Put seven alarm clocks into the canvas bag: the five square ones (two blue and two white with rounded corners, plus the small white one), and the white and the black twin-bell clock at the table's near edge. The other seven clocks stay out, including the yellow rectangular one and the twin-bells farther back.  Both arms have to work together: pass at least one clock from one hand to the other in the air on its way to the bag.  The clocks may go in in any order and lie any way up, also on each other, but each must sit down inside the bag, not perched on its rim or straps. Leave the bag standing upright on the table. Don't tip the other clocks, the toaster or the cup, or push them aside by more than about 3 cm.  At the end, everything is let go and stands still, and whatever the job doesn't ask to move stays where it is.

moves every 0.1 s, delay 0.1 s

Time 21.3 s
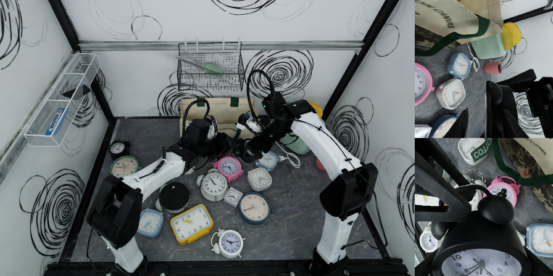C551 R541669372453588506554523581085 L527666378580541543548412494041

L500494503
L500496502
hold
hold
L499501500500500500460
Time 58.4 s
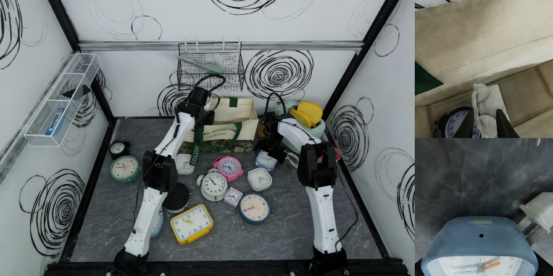C551 R572720395496600494583500445093 L503689432528577557594489469028

R499495499 L499499498
R500495500 L499499498
R500495499 L499499498
R500495500 L499499496
R500495500 L499499496
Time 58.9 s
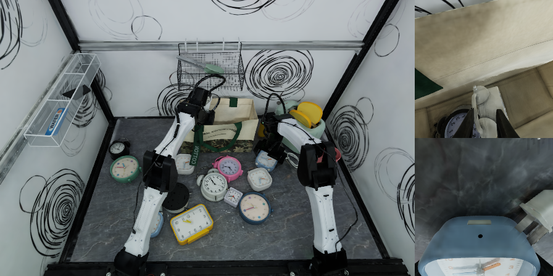C551 R572720395496600493583500444093 L503689433528576558594489468028

R500495501 L498499496
R500496500 L498499496
R500497500 L499499496
L499499496
L499499496
L499499497
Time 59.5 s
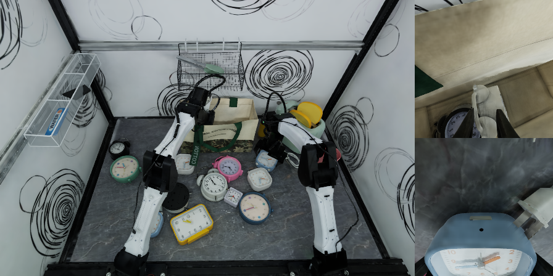C551 R572719395496600494583500444093 L503689432528577558594489469028

L499499498
L499499498
L499500498
hold
hold
hold
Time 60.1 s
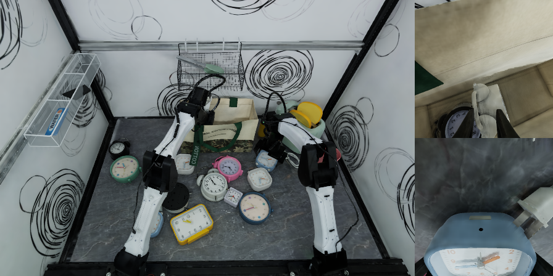C551 R572719395496600494583500444093 L503689432528577557594489469028

hold
hold
hold
hold
hold
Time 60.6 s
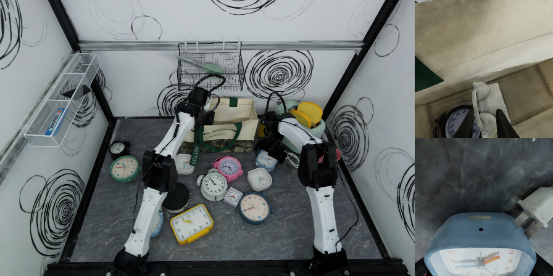C551 R572719395496600494583500444093 L503689431528578557594489469028

R500501500500500500482 L502490506501497493500
R500501500500500500482 L504481510503494486500
R500501500500500500485 L505477510501492479500
R500501500500500500485 L504475512500490474500
R500498499500500500485 L503473512500491474500
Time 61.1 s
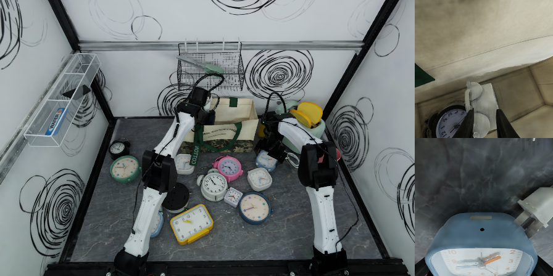C551 R572719395496600494583500444090 L506688430536576555593477472028

R499494497499500500490 L501472512501491475500
R498487495498500500490 L500472513502492477500
R498480493497500500490 L500472513503493478500
R496472493 L501471514504495479500
R495467496 L500471514504495480500
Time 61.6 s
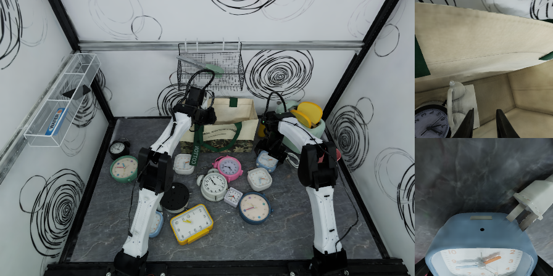C551 R571716394496600492583498444090 L509685430550568554586452481028

R493463497500501502490 L501470514504496479500
R492460498501503503490 L502468514504496478500
R482451494504508508490 L503465512502496474500
R474446487505513512490 L504464511500497471500
R457434474505520519490 L504459509497497470500
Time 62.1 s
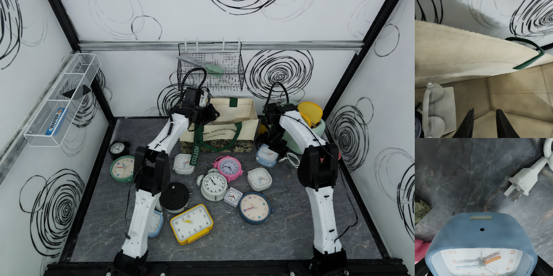C551 R568703393492600494580503440090 L513678430564555553570430487028

R443425466505525524490 L504456509495497469500
R431427463503527526490 L502472506487496473500
R423433466502527527490 L501488503480495476500
R429448473499523525490 L498487500477495478500
R438460479498519522490 L498484496474495479500
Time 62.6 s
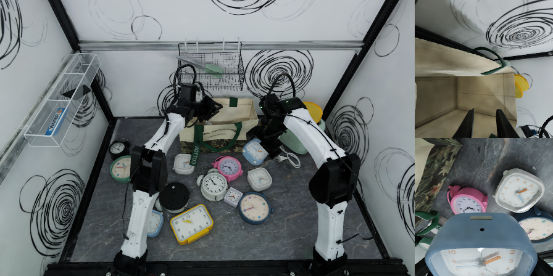C551 R544676376467594504559524423090 L516667430577540550544410503028

R457472489498514516490 L498484492472495481500
R471479495500509511490 L496482489472495482500
R485486501501505507490 L495481489477494485500
R493489504503503505490 L495480488482493487500
R496489506504502504490 L496484487487492490500
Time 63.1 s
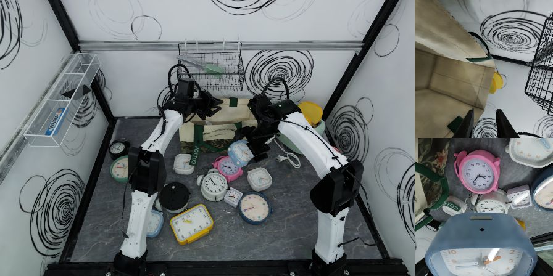C551 R534672372459591504548525416090 L516659426582537545523408532028

R497490507504501504490 L497487486490492493500
R497490506504501504490 L497491487494492495500
R497490506504500504490 L496495489496492497500
R497490506504500504490 L494499488500491499500
R497490506504500504490 L494504488500490500500
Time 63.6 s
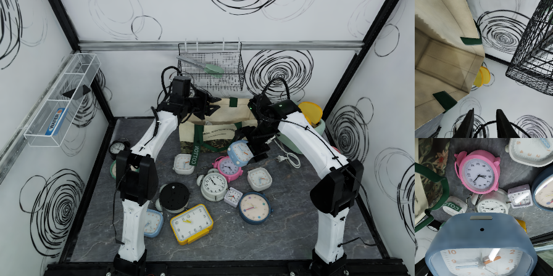C551 R534672372459591504547525415090 L513647417580531551512408538028

R496490505504500504490 L494517484499489502500
R496491505504500504490 L494529483498489503500
R497492504503500503490 L493537479500488505536
R498494503 L491536477503487506536
R499498502 L488533468511485508519
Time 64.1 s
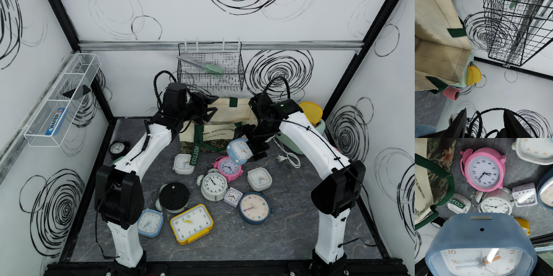C551 R533670373456590507547529416090 L510641403573524564508404527063

R500499502 L487528461518483511500
L491533446525483516500
L496536438531484520500
L506549445526487522500
L513557458520490523500
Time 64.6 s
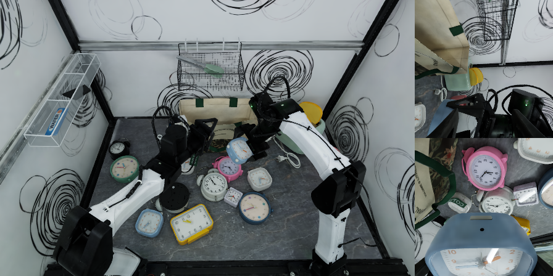C551 R533669373456589507546530417090 L509645372562506578518402494063

L521554486511492520500
L525553502505495517500
L526553511497499515500
L527564511490504516500
L520560509488504515500
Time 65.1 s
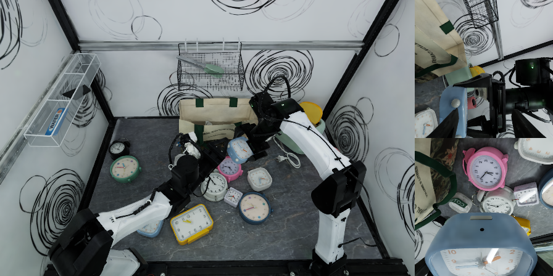C551 R533669373456589508546530417090 L517652366560501580529406480063

L516550508489503512500
L512547506490502511500
L512548506490502512500
L512549506490502512500
L511549506490502512500
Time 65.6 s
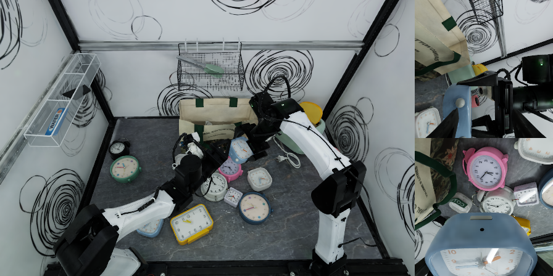C551 R533669373456589508546530417090 L518653367561502580530407480063

L510546506490501511500
L507537504492501508500
L504523503495500505500
L501511502497500503500
L500503501
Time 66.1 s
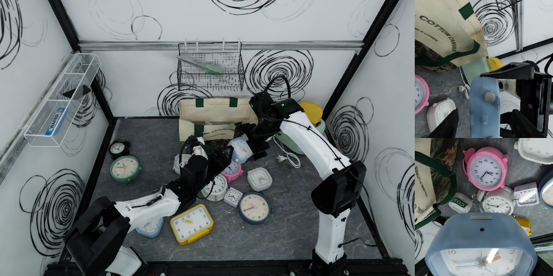C551 R533669373456589508546530417090 L520664368561515578538409487063

hold
hold
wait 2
L503500505
L507500509
L511501513
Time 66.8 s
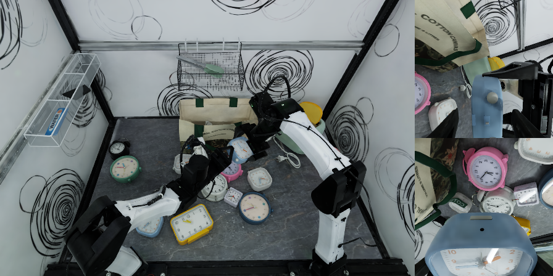C551 R533669373456589508546530417090 L521664369561515578539409488063

L512502514
L512503514500499501500
L512503513
L511500512
L510499511
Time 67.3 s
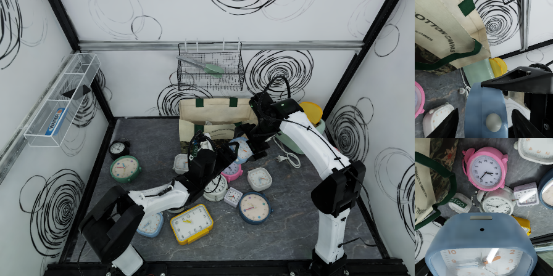C551 R533669373456589507546530417090 L526666374561517578540409488063

L506498507
L503499504
hold
L500502501
hold
L500502501
L499502500
hold
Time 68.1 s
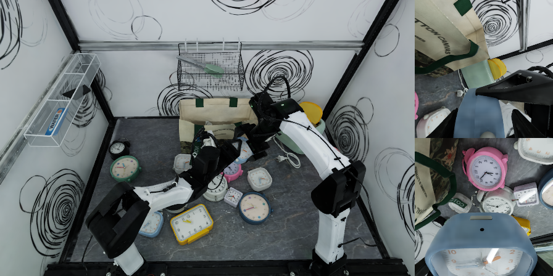C551 R533669373456589507546530417090 L528665376561516578539409488063

hold
L499501500500500500462
L499501500500500500462
L499501500500500500479
L501497499501501499487
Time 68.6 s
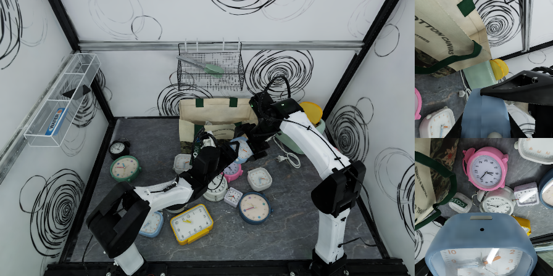C551 R533669373455589507546530417090 L528666377560517578540409489038

L501497499501501499487
L501498499501501499487
L501497499
L500498500
L500498500
L500498500
L500498499
L500498499
L500498499
L500498500
R502500498498500499514 L501494499502500498490
R505501496497500499500 L501491499503501497490
R510489492497499499500 L501491500502500497490
R515478490 L500494501
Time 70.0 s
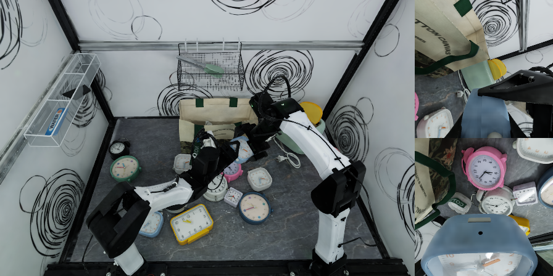C551 R534669373456590507546529416093 L529664376562514577538409486038

R528468487501497500500 L500492499500500498490
R539466483503495501500 L500489498499502497490
R553476485509492498500 L497487500495503495490
R562478486516489496500 L493485503490503493490
R552494491524475490500 L482484518480502490490
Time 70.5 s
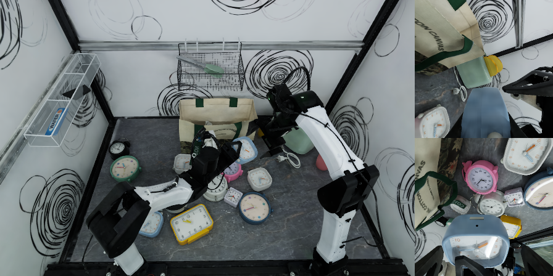C551 R550660371457590510547532418093 L530665375566515574536408486038

R538509500529462483500 L472481533472501487490
R521542514531445474500 L462470546470499485490
R512567525530433466500 L458469549469498484490
R503584526526424463500 L464479545472497488490
R495587525522419462500 L470493540474497491490
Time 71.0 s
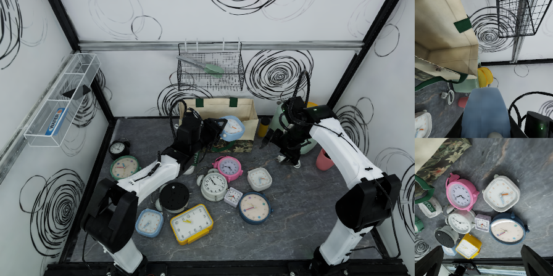C551 R561678370475596513591528468093 L514648395566518573517402508038

R491582519512430469500 L480505528478498495490
R492576512503443474500 L486507520483498497490
R495548508500465485500 L490510511487497499490
R498525504499481493500 L492511506491495501490
R499507501501491498500 L494510503492496501490
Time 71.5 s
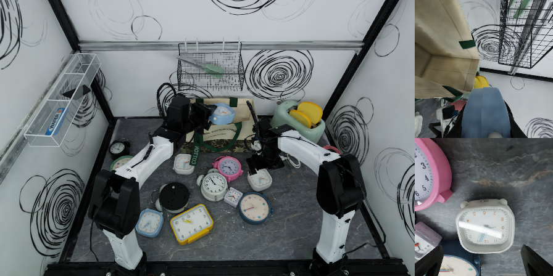C551 R558705372496600505595502530093 L509649404566526571514403522038

R499501501501495500500 L494507503494496501490
R499501500501496500500 L495506503494496500490
R500501499501497500500 L495504504495496500490
L495504504495496500490
L495504503495496500490
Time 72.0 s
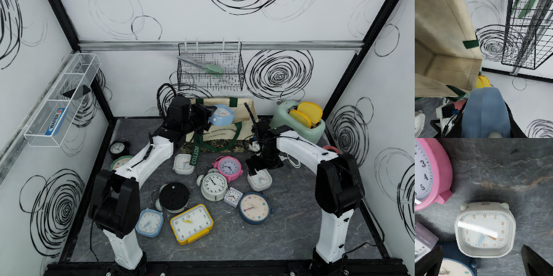C551 R558706372496600506594502533093 L509650404566527570514404524038

L496502503496496500490
L496500503497497500490
R500498500 L498498502
R500497500
R500497500
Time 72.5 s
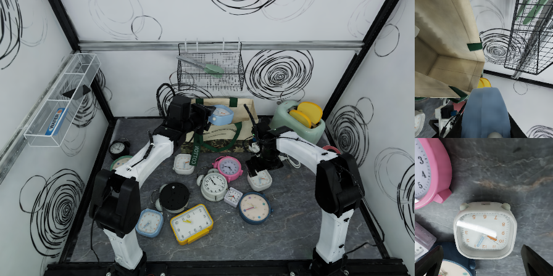C551 R558706372496600505594502535093 L508650404563530571514405528038

R500497500
R500497500
R500497500
R500498500
hold
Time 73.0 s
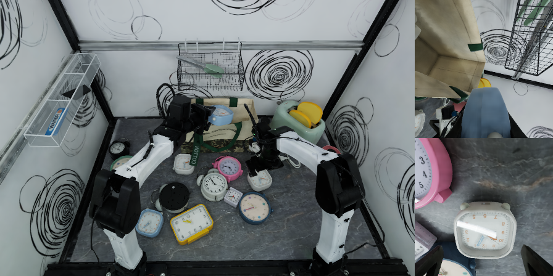C551 R558706372496600506594502535093 L508651404563531571514405529038

hold
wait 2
R502503501499500499500 L507509506495506496490
R504505501499499498500 L514519511488511493490
R503505501 L516523521486513491490
R501505500 L517524523485514491490
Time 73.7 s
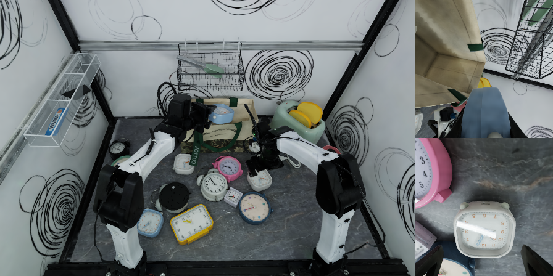C551 R558706372496600506594501535093 L510654410568532566511406534038

R500504500 L515518520489513494490
R500504500 L513512517494513496490
R500504500 L511510512497512499490
R500504500 L510510511499511502490
R500504500 L509512509501511505490
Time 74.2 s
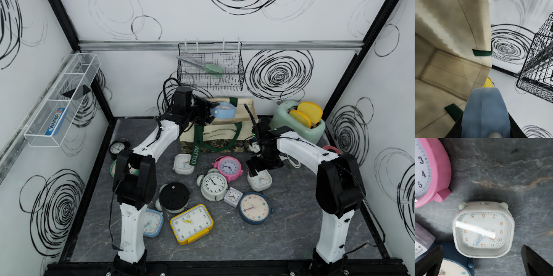C551 R558706372497600506594501535093 L513660421576533556511409539038

R500504500 L508514508503510506490
R500504500 L507515506505510508490
R500504501 L507516505507510509490
R500503501 L508517506510510512490
R499503501 L509519505512509513490
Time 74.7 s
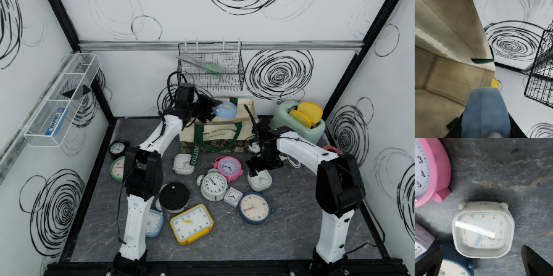C551 R558706372497600506594501535093 L516663427578535552522407530038

L510522503515510516490
R499498502 L512525501516510518490
R499498502 L510529500517510520490
L511532498518511522490
L511533495516512524490
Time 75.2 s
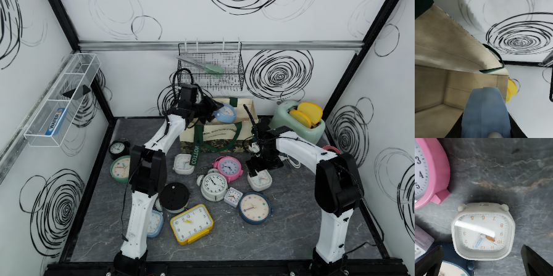C551 R558706373497600506593501535093 L517671429576541551542410510038

L509533495515512524490
L508530495513512523490
L506528495511512523490
L506525495510511521490
L506523495508511520490
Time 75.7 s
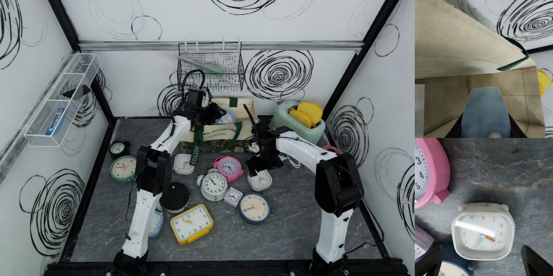C551 R558706373497600506593501535093 L519679430570551550564424489038

L505522493507510519490
L505521494507510518490
L504522493507510519490
L505521495508511518490
L504522495509512519490
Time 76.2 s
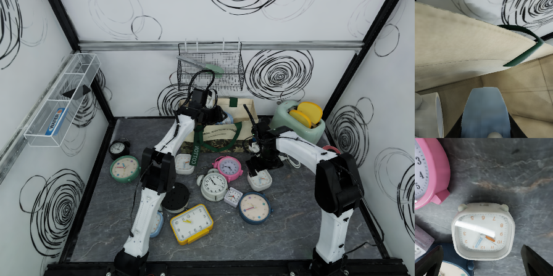C551 R558706373497600506593501535093 L520683430564559549575440474038

L504522495510513520490
L504522495510513520490
L505521496511513520490
L503512499511511516490
L500502502511508512490
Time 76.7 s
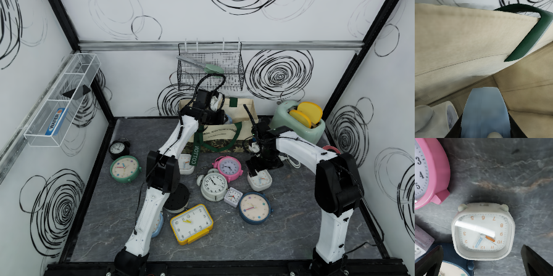C551 R558706373497600506593501535093 L521688431558564551581461457038

L500499502508506507490
L501500500505504505490
L503500498503503503490
L504500498502502502490
L504500498
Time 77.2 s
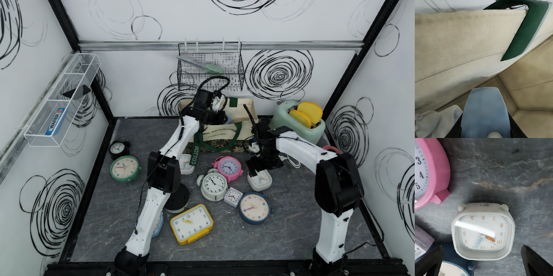C551 R558706373497600506593501535093 L521688432556564552581468451038

L504500498
L502500498
L502500498
L502500498
L502496498
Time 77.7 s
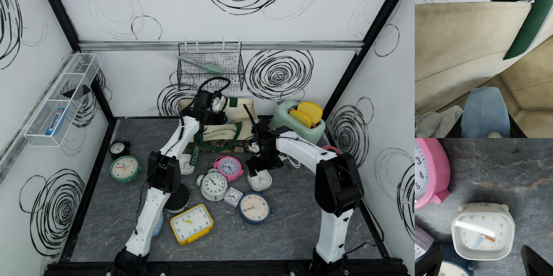C551 R558706373497600506593501535093 L521689432556564552581470450038

L502496498
L502496498
L502496498
L501496498
L500497498
L498497500
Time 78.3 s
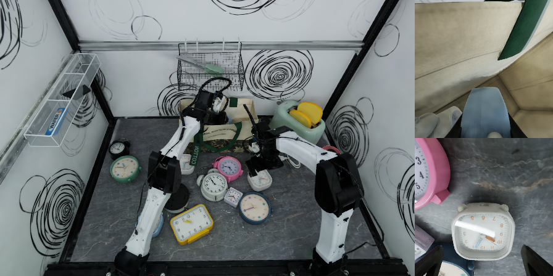C551 R558706373497600506593501535093 L522688432556564552581470450038

L498497500
L498498500
L498498500
L498498501
L498498500
L499498500
hold
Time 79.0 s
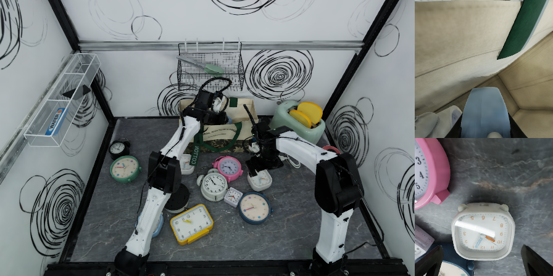C551 R558706373497600506593501535093 L521689431556565552581470450038

L500497500
L500497500
R500503499499500500500 L500497500500500500515
R500507499498500500500 L501498500500500500515
R501513498496500499500 L500497500500500499512
